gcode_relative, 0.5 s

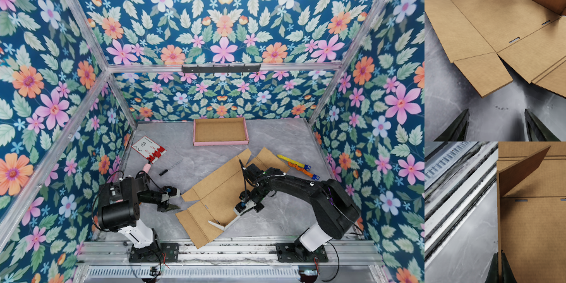R 145 -68 59, -41 52 -75, 79 62 0, 4. L 214 230 23, 7 -80 -59, -100 -6 -3, 63. Camera -107 50 910, 61 1 -79, 0 -100 -2

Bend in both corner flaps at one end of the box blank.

T1 G91 G1 X0.0 Y0.0 Z0.0 A0.0 B0.0 C0.0 S0.0
T2 G91 G1 X-13.7 Y-18.6 Z-2.3 A0.3 B-0.5 C-0.8 S63.9
